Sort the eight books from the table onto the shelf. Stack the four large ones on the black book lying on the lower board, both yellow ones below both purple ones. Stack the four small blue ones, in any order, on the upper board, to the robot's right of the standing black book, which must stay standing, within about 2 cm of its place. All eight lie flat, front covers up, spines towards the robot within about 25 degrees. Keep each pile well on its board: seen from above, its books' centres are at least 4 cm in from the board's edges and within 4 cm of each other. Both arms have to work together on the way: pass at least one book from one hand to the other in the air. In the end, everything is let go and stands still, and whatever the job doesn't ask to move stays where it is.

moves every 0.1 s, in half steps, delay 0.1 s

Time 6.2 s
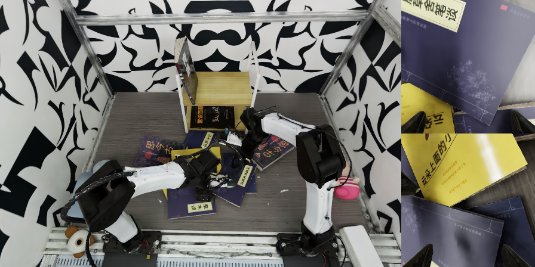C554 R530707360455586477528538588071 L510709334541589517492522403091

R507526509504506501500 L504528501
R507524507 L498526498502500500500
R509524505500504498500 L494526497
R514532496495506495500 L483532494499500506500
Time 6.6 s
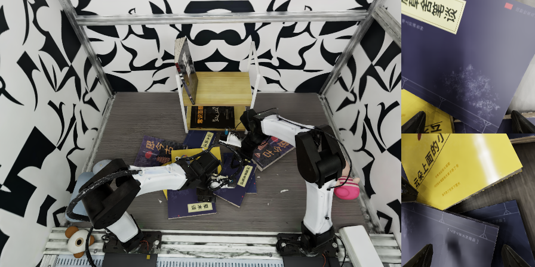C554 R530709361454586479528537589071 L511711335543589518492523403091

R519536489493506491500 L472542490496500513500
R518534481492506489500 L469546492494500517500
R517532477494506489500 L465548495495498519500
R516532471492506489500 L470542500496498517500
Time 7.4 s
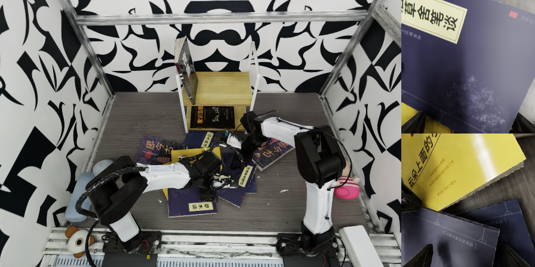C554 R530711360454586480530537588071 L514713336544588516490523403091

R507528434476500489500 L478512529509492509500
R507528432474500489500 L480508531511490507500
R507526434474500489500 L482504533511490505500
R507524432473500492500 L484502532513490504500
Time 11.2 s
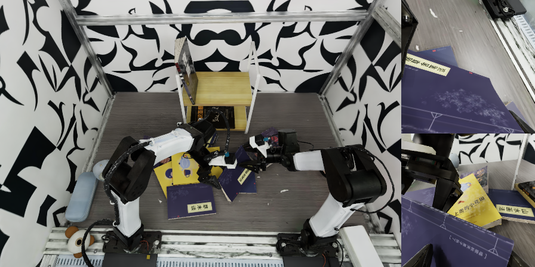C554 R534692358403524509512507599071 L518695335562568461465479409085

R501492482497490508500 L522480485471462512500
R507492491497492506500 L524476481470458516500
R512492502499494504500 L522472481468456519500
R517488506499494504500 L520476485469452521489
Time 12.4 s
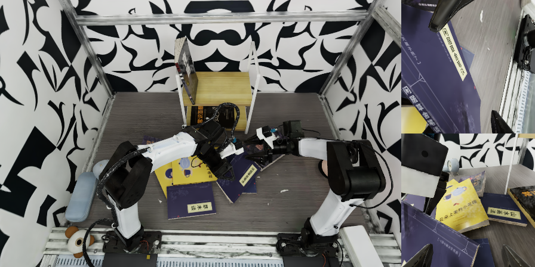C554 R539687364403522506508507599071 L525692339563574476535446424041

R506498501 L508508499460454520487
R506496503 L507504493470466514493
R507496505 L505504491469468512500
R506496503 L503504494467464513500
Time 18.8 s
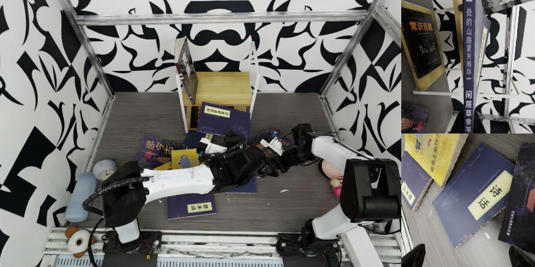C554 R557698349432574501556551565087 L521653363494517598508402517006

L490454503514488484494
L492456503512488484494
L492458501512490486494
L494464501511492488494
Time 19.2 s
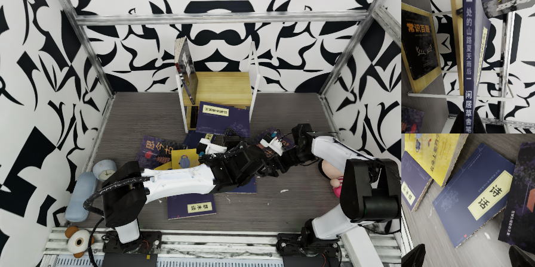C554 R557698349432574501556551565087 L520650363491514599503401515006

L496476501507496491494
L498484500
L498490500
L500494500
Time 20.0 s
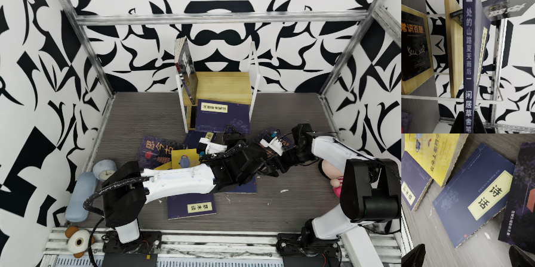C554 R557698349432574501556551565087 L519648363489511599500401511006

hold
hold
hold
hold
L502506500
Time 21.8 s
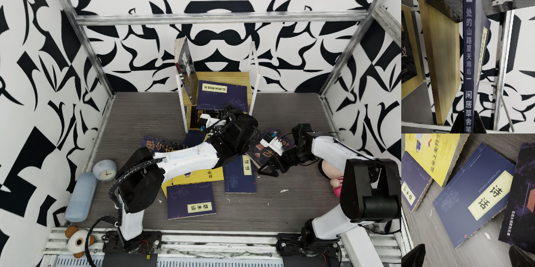C554 R557698349432573501556551565087 L521648390490512599500401512006

L518520586
L517520576
L515528581500502500494
L513532577
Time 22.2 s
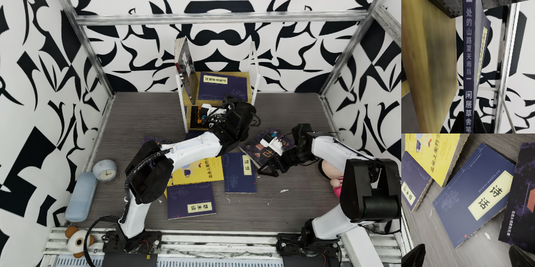C554 R557698349432573501556551565087 L522648401490511599499401511006

L515530567502500500494
L513544549
L511552535
L512546527
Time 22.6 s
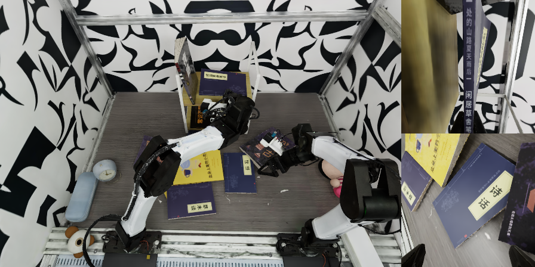C554 R557698349432573501556551565087 L523652409489512599500401512006

L509540521500500500494
L502532516498500500494
L500528514488500502518
L498528512478500505518
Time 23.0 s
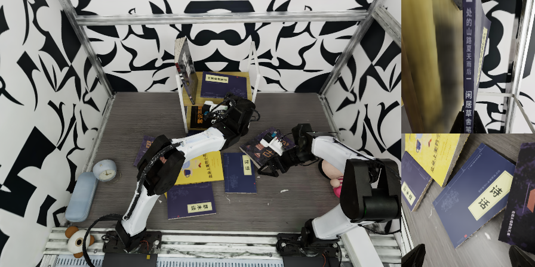C554 R557698349432573501556551565087 L524655409490514598502401514016

L500514518476498501521
L501506522473498498507
L500518518478498499500
L498544514482500502500
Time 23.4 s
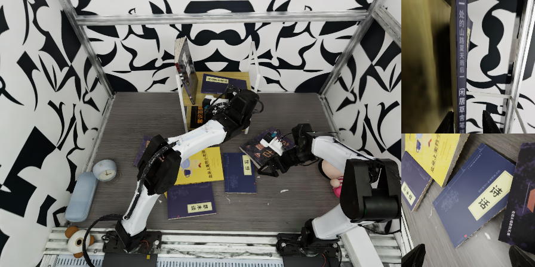C554 R557698349432573501556551565087 L524647411490520598498402520029

L497566508483500506500
L499566510487498506500
L498558512491498505500
L498552512492498503500
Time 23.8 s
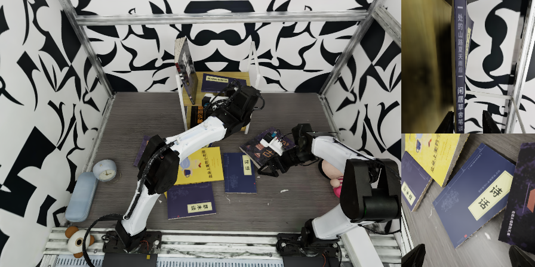C554 R557698349432573501556551565087 L524651411490524597500403524029

L498542512494498503500
L497524506
L498510502
hold
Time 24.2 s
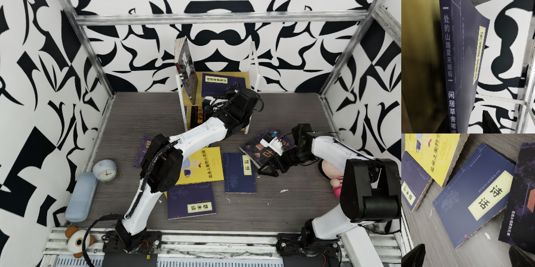C554 R557698349432573501556551565087 L524656412489526596501404527029

hold
hold
L500504500486500502500
L500506502472500504500
R492498503497500496500 L501504496465504511500
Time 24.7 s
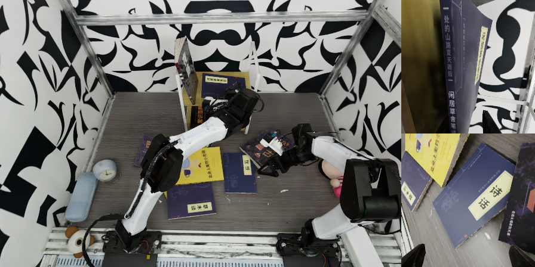C554 R557698349432573501556551565087 L525656413489531595501405531029

R484496504495500493500 L494506485460506518500
R475494506492500487500 L486520459465508523500
R473492510492500483500 L486526443471508522500
R469492512489504477500 L485526421483506521500
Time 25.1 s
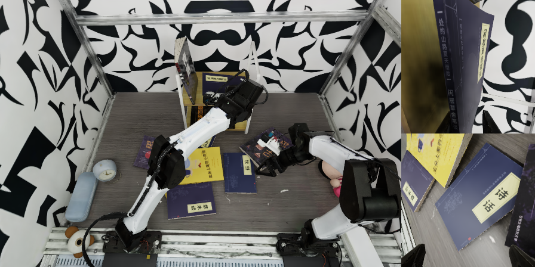C554 R553697349434575499556550566087 L524658411488544589509411545029

R467494511486506474500 L485494407498506512500
R463498507484508472500 L489472394500508512500
R464502505484510472500 L498462397502508512500
R477508505484512474500 L498448426505504507500
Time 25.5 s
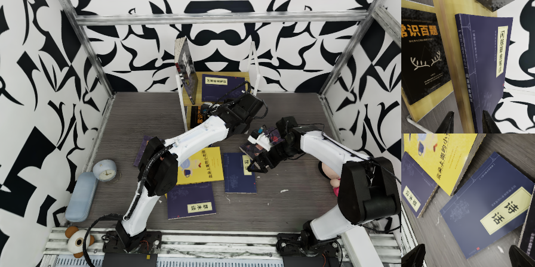C554 R545694350440580497560547565087 L524661397490547588518414548029

R472510504486514472500 L471454453502504512505
R464510505488514469500 L452464476496506515505
R452512505492514469500 L427482486487514526500
R448514505494516469500 L417494485480522531500
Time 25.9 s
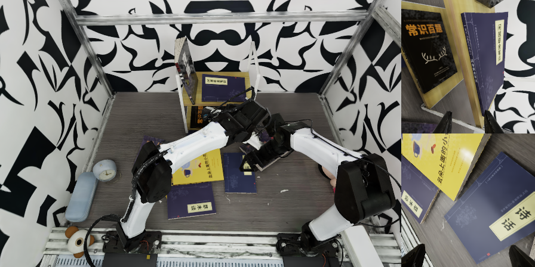C554 R537693349448585494565544562087 L521659391490548587525417549033

R448520507496520470500 L414500478476532534500
R447522509500522472500 L421502473474538534500
R445526512504522473500 L428506464474542532500
R443526514507522477500 L432512461476546532500
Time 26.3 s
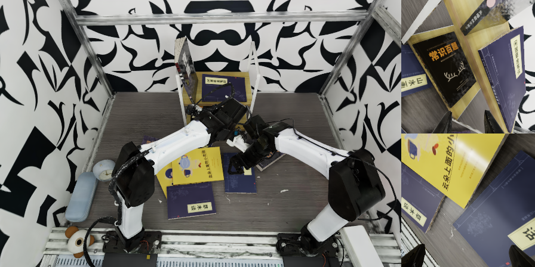C554 R528695345458591493573538557087 L506663389492559581544429555033

R442526516511522480500 L433520455476548530505
R442526516514522482500 L437520452478548527505
R458518520512520486500 L463504467486538516500
R461516522512518488500 L469504464488540514500
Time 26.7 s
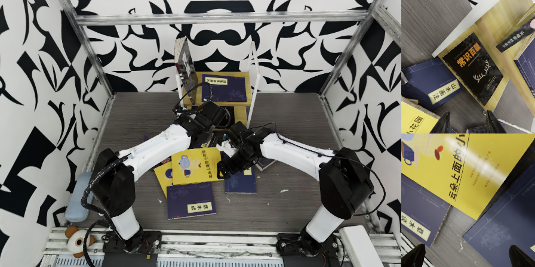C554 R519699343465594497578531554087 L494669382498569572563445554037

R463514523513518490500 L464510459488542514500
R467512521513514492500 L464510461490536514500
R464514515513514492500 L464508457491538511500
R464512515513514494500 L467512452491540511500
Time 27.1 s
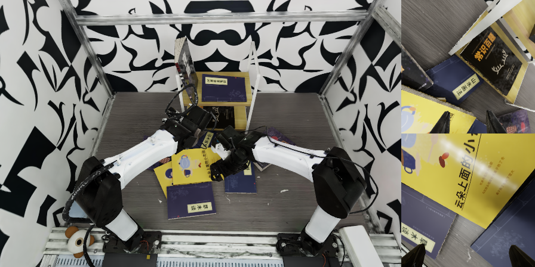C554 R515700342468595500581528551087 L488673377504575566575454548037

R466512517511514494500 L467514454491536509500
R474510520511510494500 L467516454493538509505
R483506525510510497500 L469518450493542509505
R487504524510508497500 L471520450493540507500
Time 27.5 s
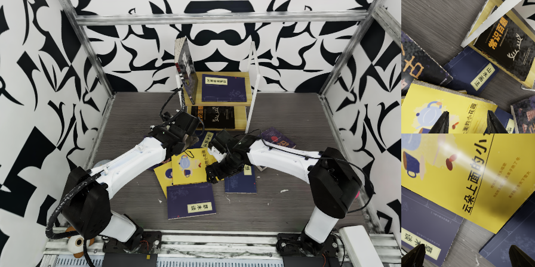C554 R512701341469595502583526549087 L481680368509580559584462538041

R489502522510506497500 L474520447495542505500
R489504522510504497500 L478522442497546505500
R489504520508504497500 L480524444497542505500
R490502517508504497500 L482522446498544502500
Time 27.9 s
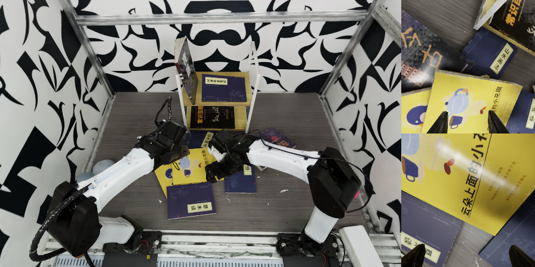C554 R511702343469595505584525548087 L474686359516584552591467525041

R495502511 L489520451500542500500
R499500506 L489520453500538500500
L495514460502534500500
L500508470504530497505
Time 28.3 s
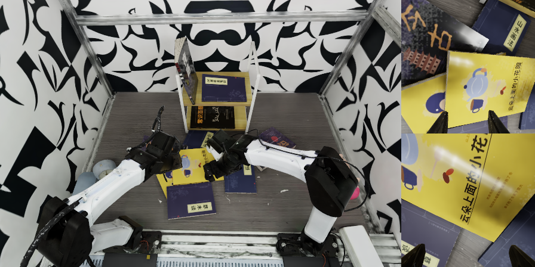C554 R511702344470595507585523548087 L471692351523586545594469512041

L501504476506526497505
L501502482506522497500
L502498486508518497500
L503496490507516495500
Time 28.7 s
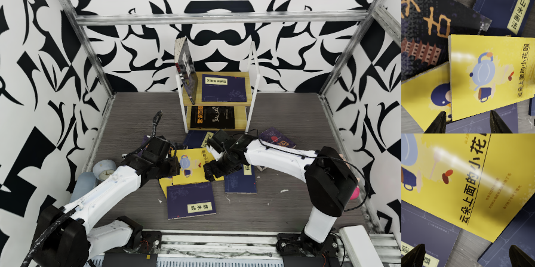C554 R511702344470595508585523548087 L469695347526587542595470504046

L503496490507514495500
L503496492507514495500
L505496491506514497500
L505494495506510497500
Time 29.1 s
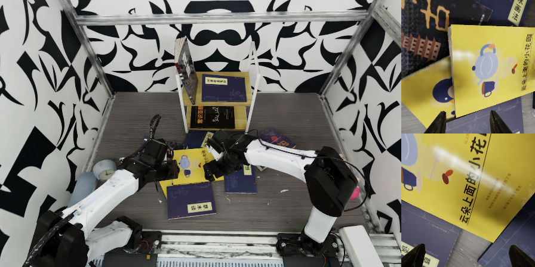C554 R511702344470595508585523548087 L469696345529587541595469499046

L506490499508508497500
L504490501508506497500
L504488501508506497500
L505486503508504497500
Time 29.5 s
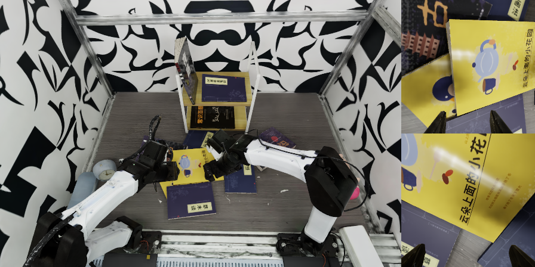C554 R511702344470595508585523548087 L469697344529587540595469498046

L505488505508504497500
L505490503506504497500
L505494503
hold
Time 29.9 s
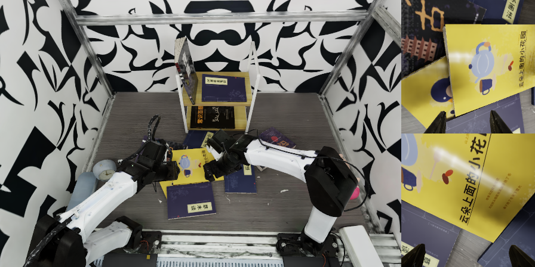C554 R511702344470595508585523548087 L469695345531585542595468495046

hold
hold
hold
R506516499500496500500 L503528495500496500500
R510530497500494500500 L507558491500494500500
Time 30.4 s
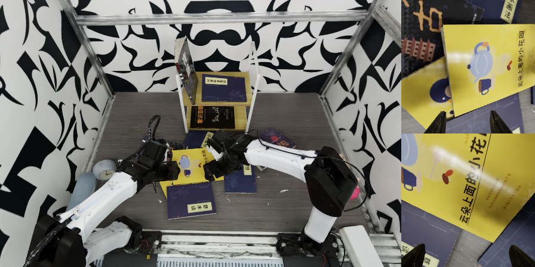C554 R511702344470595508585523548087 L470695345531585543594468494046

R512536496500494500500 L509564489498492500500
R513546494 L508552497500494500500
R510546497 L506532511506492497500
R506540497 L504524514506494497500
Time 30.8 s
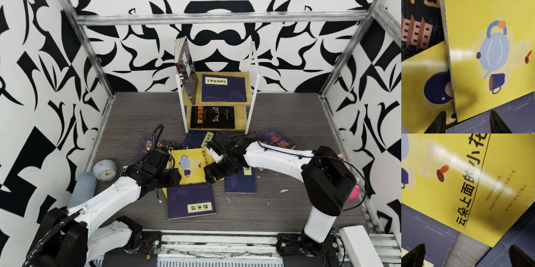C554 R511706344471595507584522550087 L470705342531586541595468496046

R506534499 L503522510504494499500
R508530497498498500500 L501520506500496502500
R511530492496498499500 L498520500
R516534486493498495500 L492526487493496505500
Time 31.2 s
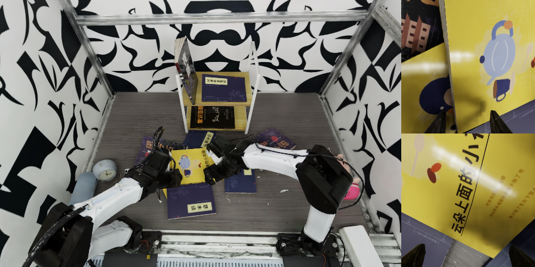C554 R511710344471595508584522550087 L471708343532585542594467496046

R521538479489498493500 L490534475487496508500
R517534477489498493500 L492540469483496508500
R511532474489498493500 L491544465481496511500
R501524478492498497500 L500542468481496509500
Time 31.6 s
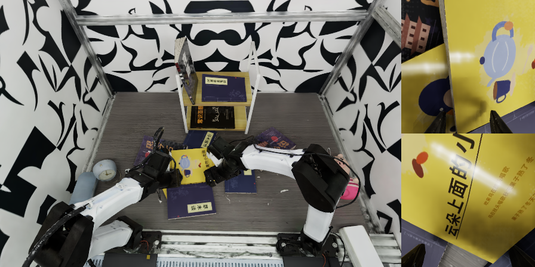C554 R512712343472596506584521550087 L471708343531585543594467496046

R493522481492498497500 L506536471483498506500
R485520480492498501500 L513532474484500502500
R477518479492496503500 L519528475484500500500
R471514480493494507500 L521524477485502496500
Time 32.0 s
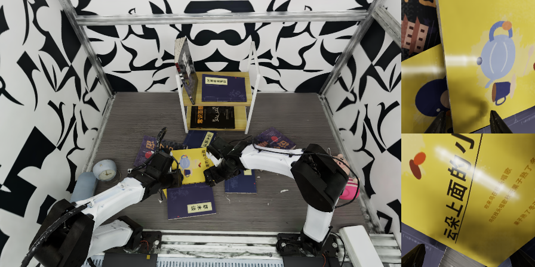C554 R511712343473596506585521549087 L472708343529585544595469497046

R467510480493492511500 L523522479485504494500
R467508480494492513500 L521520479487504492500
R459500483494492517500 L528510484490506489500
R450494487497490523500 L535502489494508485500
R450494487497490523500 L535502489494508485500
R452494487497490523500 L533506489492508485500
R452494487497490523500 L533508487492508487500
R452494487497490523500 L533508487492508487500
R452494487497490523500 L533508487492508487500
R452494487497490523500 L533508487492508487500
R452494487497490523500 L533508487492508487500
R452494487497490523500 L533508487492508487500
R447464495507486521500 L541480488477506481500
R444436504519484522500 L547452489464504477500
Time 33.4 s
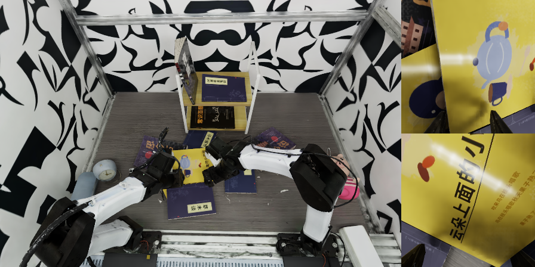C554 R510712343473596506584521549087 L473708343529585543595469497046

R450424505523478519500 L553436489452498472500
R458410506527472517500 L557424490451492470500
R465402509528468514500 L563426485451486468500
R467400509530466514500 L566430481451482466500
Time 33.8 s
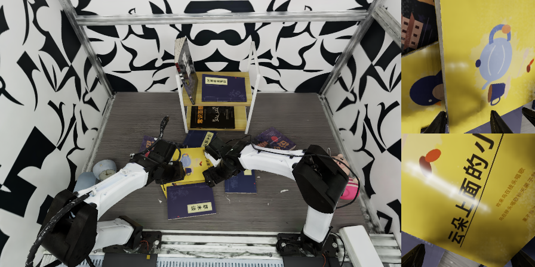C554 R512708344478597510582513555088 L475701344530592526593466511046

R467406511530464512500 L570432478451476464500
R467410511530462510500 L572432480450474462500
R465414511530462510500 L574432482452472460500
R463416511530464510500 L575430486452472458500
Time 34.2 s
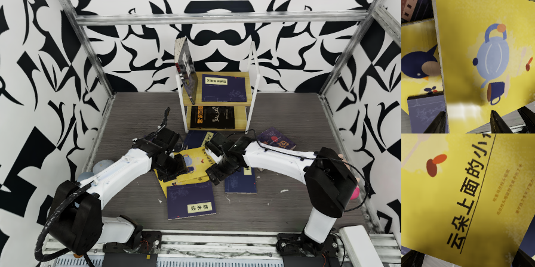C554 R516701346483597518577501564088 L479694341534593509588465532046

R461418511528468512500 L575430490455472456500
R457418512528470512500 L574430494457472453500
R453422513527474517500 L570430494459474451500
R447422513527478518500 L568430497459476449500
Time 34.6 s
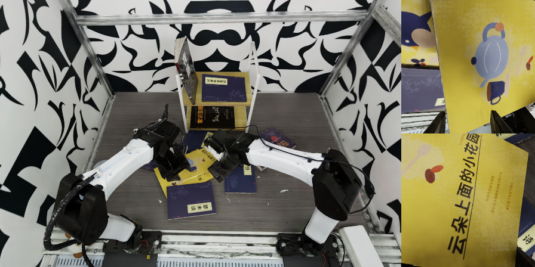C554 R518695350487596526570490571088 L482689338543590496577465553047

R441422514526480525500 L562430497459482449500
R436420517526484529500 L558430498458486447500
R433416523532488538493 L549434501458490447500
R428410532539492545493 L539440505459492449500
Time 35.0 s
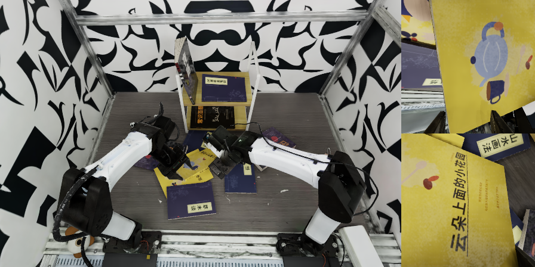C554 R518690353487593534567483572087 L484685338555582484567468567047

R435422525545490550491 L537450505470496460500
R445442514545488550494 L537460503481498468500
R454460506535480534504 L536466495491502477500
R457464508525470519500 L531470494491502481500
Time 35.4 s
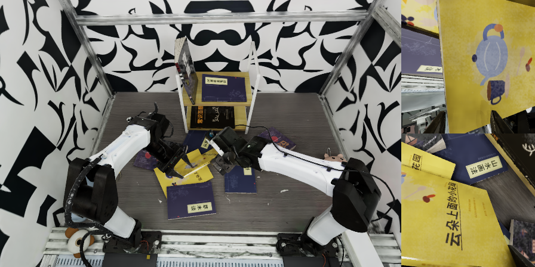C554 R517686356477584549569479570081 L484683338562575478561471573047

R461470507517464504500 L525474492492502485500
R476482501511464494500 L521478491492502489500
R481482509512458488500 L507482481489502491500
R482482519514452482500 L493484467487502496500
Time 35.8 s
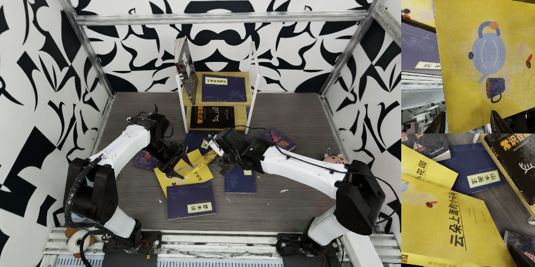C554 R515685357474582551558471576085 L484683338563574477561471573047

R476482519514448482500 L485482466487502496500
R478488517513448480500 L478480459486502498500
R481494509511450478492 L470478458484502498500
R478498501511450478492 L468478456484502500500
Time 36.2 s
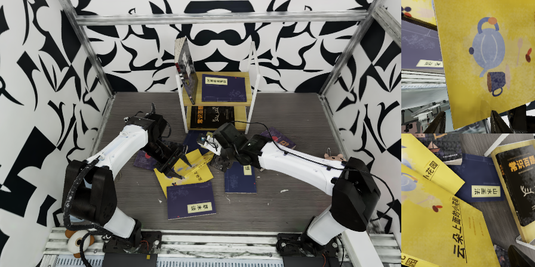C554 R511683359470582548534462586082 L482681337564573477561469572047

R479500495511450480483 L470478458484502500500
R479502491511450480487 L474478461486500500500
R480502489511450480481 L479480467486500500500
R478500487512448482487 L484482470486500500500
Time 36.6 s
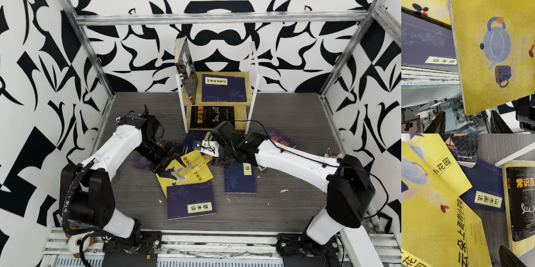C554 R509684359468583545510455589060 L478679335565572477561468573047

R477502483514446482481 L490486471486500502500
R479502479512446482487 L494488473486500502500
R481502478512446484480 L498488474486500502500
R483502478512446484486 L498488474486500502500
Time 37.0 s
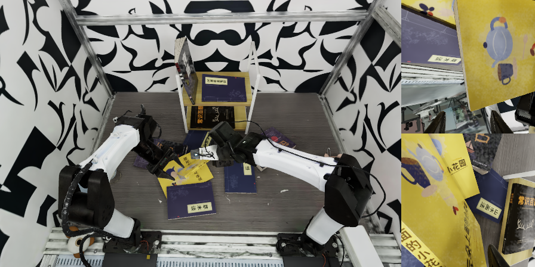C554 R507685357466584542484451585035 L477679335565572477561469573047

R485504478512446484493 L496490474488500502500
R487504476514446484500 L497490476488500502500
R490508473512446484487 L499490478488500502500
R496510472512446486487 L500492484490500501500
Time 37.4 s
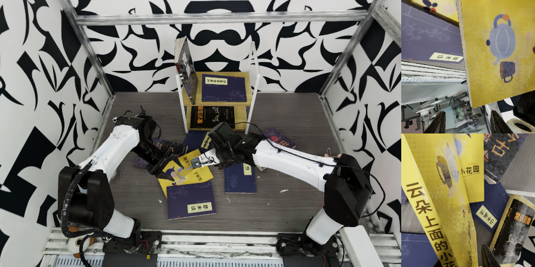C554 R506685355464584540460448575023 L477678333565572475561471574047

R499510476507462491477 L501494490494500501500
R501508480501478496483 L501496496
R498498488500490502492
R498498488499494504492 L502498502
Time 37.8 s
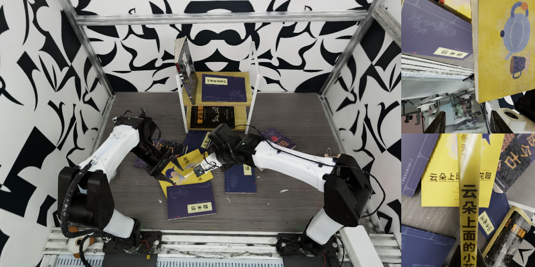C554 R506686354464586537448448568009 L476678331564571472561474575047

R498498488499494504492
R498498488499494504492
R499498490499494504492
R498498488499496504492
R497498490499496504492
